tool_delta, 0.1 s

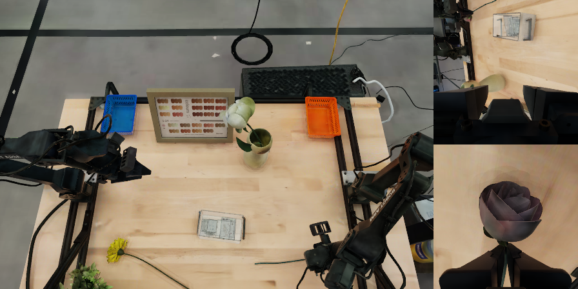R 285 1000 71, -23 97 -1, 22 4 -97, 1. L -211 792 265, 75 66 -4, -66 75 3, 45. Camera 1047, -1 91 40, 100 1 0

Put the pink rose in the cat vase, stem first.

R486474470509499486499 L500500500500500500501
